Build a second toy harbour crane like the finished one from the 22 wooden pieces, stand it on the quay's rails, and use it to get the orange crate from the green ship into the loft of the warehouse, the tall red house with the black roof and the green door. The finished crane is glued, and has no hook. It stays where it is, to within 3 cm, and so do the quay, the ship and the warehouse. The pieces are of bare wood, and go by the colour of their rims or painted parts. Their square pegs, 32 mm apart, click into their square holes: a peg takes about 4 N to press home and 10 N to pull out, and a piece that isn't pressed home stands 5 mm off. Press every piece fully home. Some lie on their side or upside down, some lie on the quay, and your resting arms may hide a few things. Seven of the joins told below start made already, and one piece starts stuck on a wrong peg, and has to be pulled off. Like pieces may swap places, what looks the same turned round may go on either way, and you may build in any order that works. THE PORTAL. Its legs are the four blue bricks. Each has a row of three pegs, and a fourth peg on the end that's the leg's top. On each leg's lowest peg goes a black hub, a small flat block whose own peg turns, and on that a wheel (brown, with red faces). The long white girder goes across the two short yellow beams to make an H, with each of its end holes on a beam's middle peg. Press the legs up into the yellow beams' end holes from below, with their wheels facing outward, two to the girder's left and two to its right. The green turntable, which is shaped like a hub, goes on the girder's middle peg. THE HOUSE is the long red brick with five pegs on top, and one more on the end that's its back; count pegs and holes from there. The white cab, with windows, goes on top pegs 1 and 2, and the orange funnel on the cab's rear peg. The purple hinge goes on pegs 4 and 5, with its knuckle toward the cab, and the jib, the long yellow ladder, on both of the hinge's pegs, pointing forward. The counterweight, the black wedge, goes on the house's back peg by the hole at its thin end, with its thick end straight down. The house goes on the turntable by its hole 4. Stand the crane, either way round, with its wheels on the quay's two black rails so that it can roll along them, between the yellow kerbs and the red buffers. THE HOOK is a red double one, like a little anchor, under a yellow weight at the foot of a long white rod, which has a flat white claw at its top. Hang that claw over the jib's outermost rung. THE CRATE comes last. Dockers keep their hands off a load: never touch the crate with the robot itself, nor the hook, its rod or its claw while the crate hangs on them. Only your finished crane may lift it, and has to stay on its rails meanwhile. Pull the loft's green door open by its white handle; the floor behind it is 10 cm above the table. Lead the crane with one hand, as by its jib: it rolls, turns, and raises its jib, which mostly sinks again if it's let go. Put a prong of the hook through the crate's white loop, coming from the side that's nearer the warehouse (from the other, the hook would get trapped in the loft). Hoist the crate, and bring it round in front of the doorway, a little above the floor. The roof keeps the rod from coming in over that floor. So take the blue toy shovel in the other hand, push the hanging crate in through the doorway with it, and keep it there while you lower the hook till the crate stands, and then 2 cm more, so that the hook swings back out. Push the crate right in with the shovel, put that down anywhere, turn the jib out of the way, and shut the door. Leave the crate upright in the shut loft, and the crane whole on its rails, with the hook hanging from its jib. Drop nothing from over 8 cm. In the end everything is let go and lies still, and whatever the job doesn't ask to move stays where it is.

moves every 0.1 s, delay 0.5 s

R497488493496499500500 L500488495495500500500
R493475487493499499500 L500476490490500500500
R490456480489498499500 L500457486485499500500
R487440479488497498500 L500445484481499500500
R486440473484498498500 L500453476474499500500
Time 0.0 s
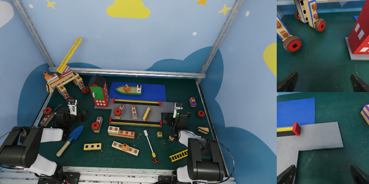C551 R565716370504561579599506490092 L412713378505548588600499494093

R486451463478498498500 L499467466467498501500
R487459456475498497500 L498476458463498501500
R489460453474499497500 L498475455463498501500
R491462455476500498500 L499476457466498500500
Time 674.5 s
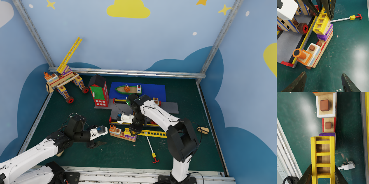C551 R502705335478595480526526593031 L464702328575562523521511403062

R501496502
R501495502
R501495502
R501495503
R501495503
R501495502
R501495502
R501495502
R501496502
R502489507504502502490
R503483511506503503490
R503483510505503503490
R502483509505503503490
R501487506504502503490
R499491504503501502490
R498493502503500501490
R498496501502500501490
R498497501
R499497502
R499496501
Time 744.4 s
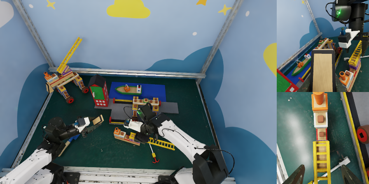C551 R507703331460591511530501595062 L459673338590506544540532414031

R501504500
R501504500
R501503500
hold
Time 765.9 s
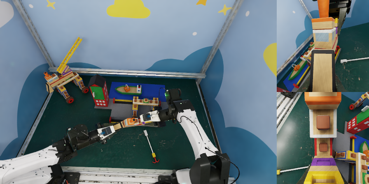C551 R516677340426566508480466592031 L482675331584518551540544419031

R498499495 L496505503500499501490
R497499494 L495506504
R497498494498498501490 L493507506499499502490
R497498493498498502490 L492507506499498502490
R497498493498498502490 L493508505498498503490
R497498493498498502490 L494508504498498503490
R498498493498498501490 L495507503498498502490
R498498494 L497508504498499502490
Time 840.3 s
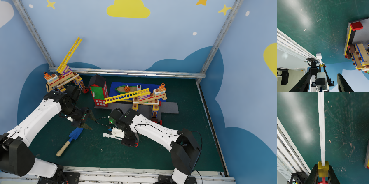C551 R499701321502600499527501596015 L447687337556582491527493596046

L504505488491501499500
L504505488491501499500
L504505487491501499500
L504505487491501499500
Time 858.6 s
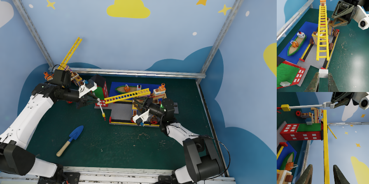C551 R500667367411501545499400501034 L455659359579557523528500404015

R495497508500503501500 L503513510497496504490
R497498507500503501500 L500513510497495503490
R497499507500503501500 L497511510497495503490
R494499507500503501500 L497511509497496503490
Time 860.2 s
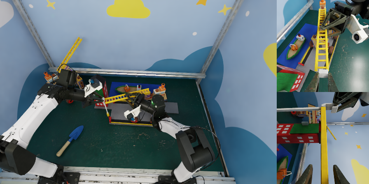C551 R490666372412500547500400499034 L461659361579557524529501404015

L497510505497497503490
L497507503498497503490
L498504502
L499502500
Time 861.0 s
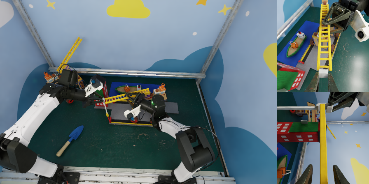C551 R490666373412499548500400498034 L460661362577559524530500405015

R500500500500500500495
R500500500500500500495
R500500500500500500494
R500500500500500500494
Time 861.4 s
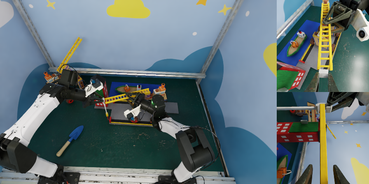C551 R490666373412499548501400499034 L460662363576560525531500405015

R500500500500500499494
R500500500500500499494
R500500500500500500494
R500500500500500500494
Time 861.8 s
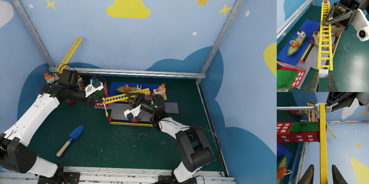C551 R490666373412499548501400499029 L460662363576560525532500405015

R500500500500500499494
R500500500500500499494
R500500500500500500495
R500500500500500500495
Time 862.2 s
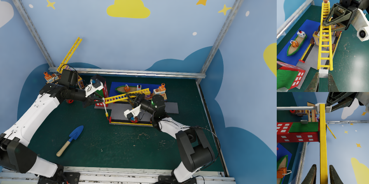C551 R490666373412499548501400499020 L460662363576560525532499405015

R500500500500500499495
R500500500500500499495
R500500500500500499495
R500500500500500500507
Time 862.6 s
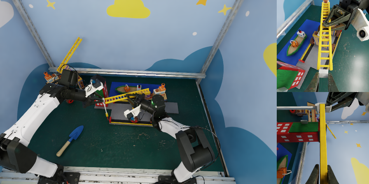C551 R490666373412499548501400499012 L460662362576560525532499405015

hold
hold
hold
hold
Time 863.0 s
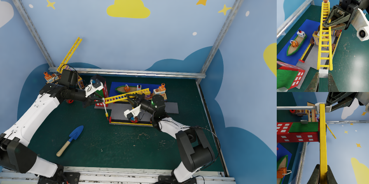C551 R490666373412499548501400499010 L460662362576560525532499405015

L501499499
L503498498501501499490
L504498499
L504498501501502499490
L505496503
L507496503
L507496503
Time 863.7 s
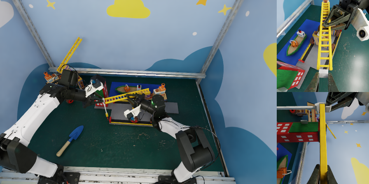C551 R490666373412499548501400499010 L460662362576561525532499405015

L507496503
L506496503
L505496503
L505496503
L504496503
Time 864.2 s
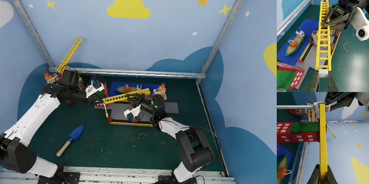C551 R490666373412499548501400499010 L461663362575561524531499405015

L504496502
L504496502
L504496502
L504496502
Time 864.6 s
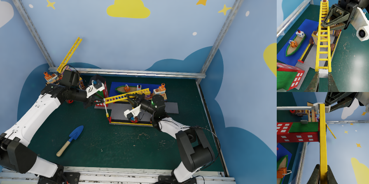C551 R490666373412499548501400499010 L461663362575561524531500405015

L504496502
L504496502
L503496502
L501497501
L499498502
L499498502
L498499502
L498499502
L498499502
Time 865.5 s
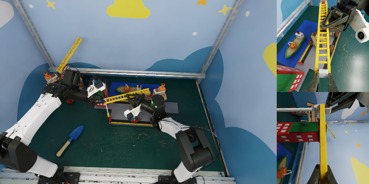C551 R490666373412499548501400499010 L463662362576560523530499405015

L498499502
L498499502
L498499502
L498499502
L498499503
L499499504
L501500504500501500490
L502500503
L503500503
L503501502
L503501502
L503501502
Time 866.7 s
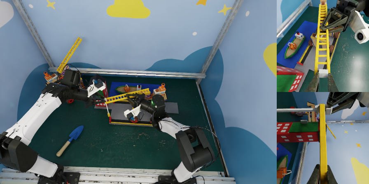C551 R490666373413499548501400499010 L463662362577560523529499404015

L503501502
L503501502
L502501502
L502500502
L502501502
L502501502
L502500502
L502501502
L502501502
L502501501
L502501501
L499500502
L496500502501500500490
L496500502
L496500503
L497500502
L499500501
hold
L498500502
L498500502
L498500502
L498500502
L498500502
L498500502
L498500502
L498500502
L498500501
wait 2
L500500502
L500500504
L500500505
L500500505
L500500505
R499500498 L500499504
R499500498 L500499504
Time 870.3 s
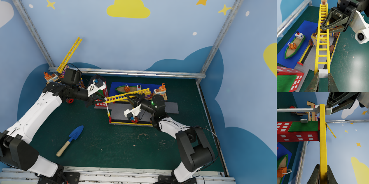C551 R491666374413499549501400499010 L463662363577560522529498404015

R499500497 L500499503
R498500497 L499499503
R498500497 L499499503
R498500497 L499499503
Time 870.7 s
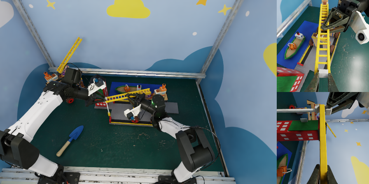C551 R491666374413499550501400499010 L463662364577560522529498404015

R498500497 L499499503
R498500497 L499499503
R498500497 L499499503
hold
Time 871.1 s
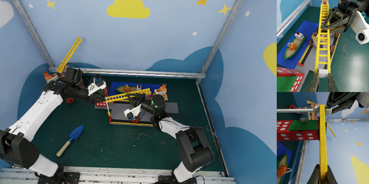C551 R491666374414499550501400499010 L463662364577560521529498404015

L498499499
L498499499
L498499499
L498499499
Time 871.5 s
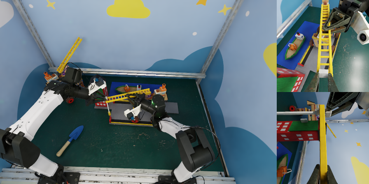C551 R491666374413499549501400499010 L464662365577560522528498404015

L498499499
L498499500
L498501500
L498503500499499501490
L498504500
L498505500
L498505500
L498505500
L498505500
L498505500
L498505500
L499505500
L498505500
L498504500
L498503500
L498503500
L498503501
L498503500
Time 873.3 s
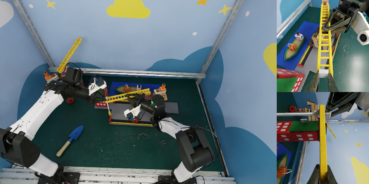C551 R491666374413499549501400499010 L464663365577560521528498404015

L498503500
L498503500
L498502501
L498501501
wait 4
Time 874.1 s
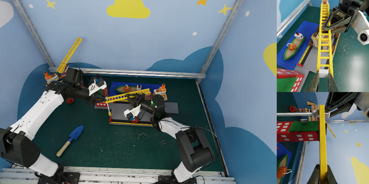C551 R491666374413499549500400499010 L464663365577560521528497404015

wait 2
L499501500500499501526
L499501501499499501526
L499501500499499501520
R502500503 L501500497
R502499504 L502499497
R502499504 L502499497
R502499504 L502499497
R502499504 L502499497
R502499504 L502499496
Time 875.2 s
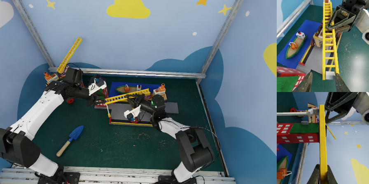C551 R490666373412499547501400499010 L463664366576561523529499404040

R502499504 L502499497
R502499504 L502499497
R502499504 L502499497
R502499504 L502499497
R502499504 L502499497
R502499503 L502499497
R501499503 L502499497
R501499502 L501499497
R501499502 L502499497
R501500502 L502499498
R501499502 L502499498
R501500502 L502499498
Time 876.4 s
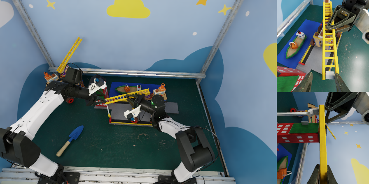C551 R490666373412499547501400499010 L463664366576561523530499404040

R501500502 L502499498
R501500502 L502499498
R501500502 L502499498
R501500502 L501499498
R501499502
R501500502
R501500502 L501499498
R501500502 L495489496
R501500502 L489478495
R501500502 L482470495500496499500
R501500502 L476470495499492498500
L475484495495487497500
L475490495494482495500
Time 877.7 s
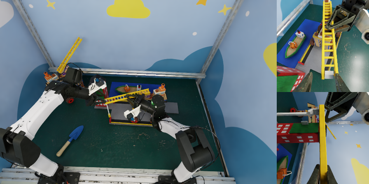C551 R490666373412499548501400499010 L463664365576561522530498405040

L478494498494478493522
L479500501494476492522
R500499502500502500500 L479503508495475492512
R499499503 L479505513496474491500
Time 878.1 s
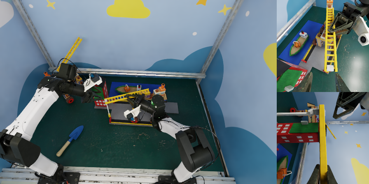C551 R490666373412499548501400499010 L458657366575561525535496406040

R499498505499504501500 L479506515497473490500
R499497506499506502500 L479505515497473490500
R499497508499508503500 L480502516499473489500
R499496509499509503500 L480501517500474488500
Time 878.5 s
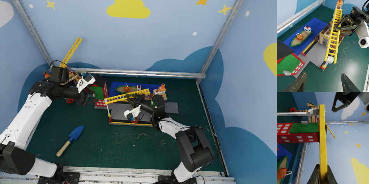C551 R490666373412499548501400499010 L452656364574559533551484415061

R499496511499511503500 L481502517500474486500
R499496513499513504500 L481502517500474486500
R500495516500515504500 L481501518501475485500
R500494518500516505500 L481500517502475484500
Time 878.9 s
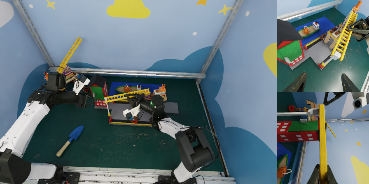C551 R490666374414499551501400500010 L448661365570557542565472430061

R501494521500517505500 L482500517503475483500
R502494522500518505500 L483499516503476482500
R503495523500519505500 L483498516504477481500
R504495523501520504500 L483497516505477480500
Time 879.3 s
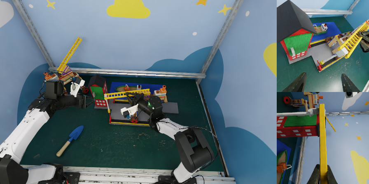C551 R490666377421498561503400500010 L443666367565553554576456451061

R505495524501520504500 L483497514505478479500
R506496523501520504500 L484495513506478479500
R507496523501520503500 L483494512507479478500
R508496523501520503500 L483494511508480478500
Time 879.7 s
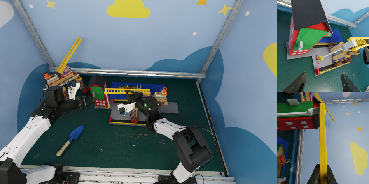C551 R490665381432497573505400500010 L440672369561547564576441471061

R509497523501520503500 L484494509508481477500
R509497522501520502500 L484493508509481476500
R510498520501519502500 L484493507509482475500
R510498519501517501500 L484495506509483475500
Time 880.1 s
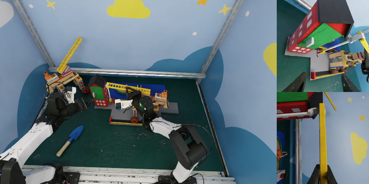C551 R491664387447496584506400499010 L438678370557540572566426489061

R509499516501515501500 L485496507509484475500
R509499515501514500500 L486497506509485474500
R507499512502512500500 L487495507510486474500
R506499511501511499500 L489491507511488475500
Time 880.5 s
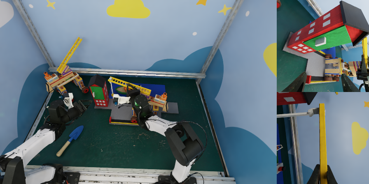C551 R493664392464495593507400498010 L436684371552531579550413501061

R505500508501508499500 L490484507513490480500
R504500507501506499500 L493477508514492485500
R503500506502504499500 L495473509514494490500
R502500505502504499500 L496476509512495493500
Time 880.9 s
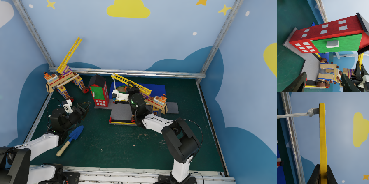C551 R495664396477495597508400497010 L433692371548523585527404510061

R501500505502503499500 L498481509510496495500
R501500505502503499500 L499482510509496495500
R501500505501503499500 L499482511509496495500
R501500504501503499500 L498481509509496496500
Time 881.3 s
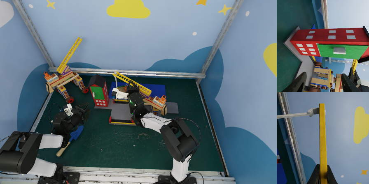C551 R496664397483495598508400497010 L432695373545514588508401512061

R500500504 L497481506509496498500
R500500504 L496481504509496499500
R500500504 L496482504509496500500
R500500504 L496483504508496500500
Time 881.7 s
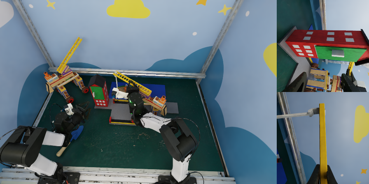C551 R496664398485495599507400497010 L433695375545511589503401511061

R500500504 L496484503508496500500
R500500503 L496484503508496500500
L496484503508496500500
L496485503507496500500
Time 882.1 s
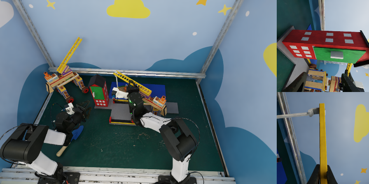C551 R497664398486496599507400497010 L433695376545509589500400510061

L496485502507497500500
L496485502507497500500
L496485502507497500500
L496485503507497500500
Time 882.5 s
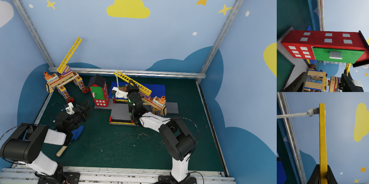C551 R497664398488496599507400496010 L433694376544508589500400509061

L496485503507496500500
L497486502507497500500
L497487502506497500500
L497488502506497500500
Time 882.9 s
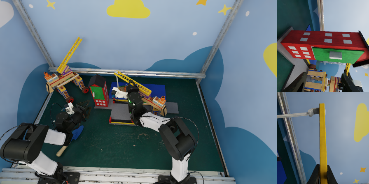C551 R497664398488496599506400496010 L433694377544508589500400509061

L497489502505497500500
L498489502505497500500
L498490501505498500500
L498490501505498500500
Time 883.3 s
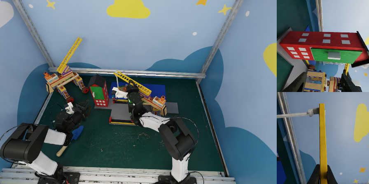C551 R497664398488495599506400496010 L433693377544507590500400508061

L498490501505498500500
L498490501505498500500
L498490501505498500500
L497490501505498500500
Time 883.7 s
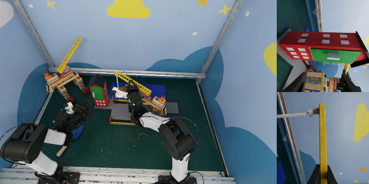C551 R497664399488495599506400496010 L433693377543506590500400507061

L497490501505498500500
L498492501504498500500
L498493501503498500500
L498494501503498500500
L498494501503498500500
L498494501503498500500
L498494501503498500500
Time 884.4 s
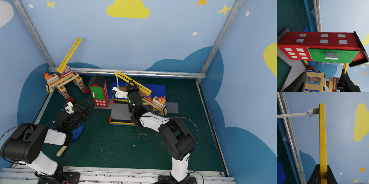C551 R497664399488495599506400496010 L433692377543505590500400505061

L498494501503498500500
L498494501503498500500
L499495501
L499497500
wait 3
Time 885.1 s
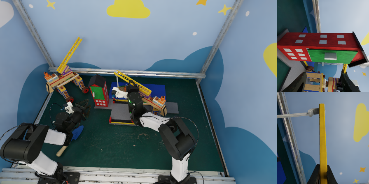C551 R497664399488495599506400496010 L432691377542504591500400504061

hold
hold
L504500504
L507498509500501500500
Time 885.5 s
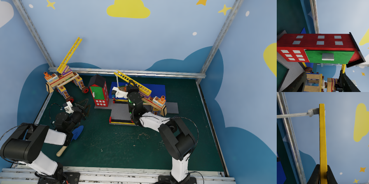C551 R497664399488495599506400496010 L432690377541502591499400502061

L510496514
R500500501 L510495516
R501500501500502500500 L510498516499501500500
R501500502 L510501516
R502501503499504499500 L507504514497501501491
R503501504499505499500 L506505512497500501491
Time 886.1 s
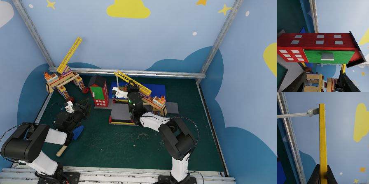C551 R497664399488495599506400496010 L434690379542501591499400501061

R503501505499506499500 L504506511497500501494
R503502506499506498500 L504507511
R504503506498507498500 L504506511
R504504506498508497500 L504505511
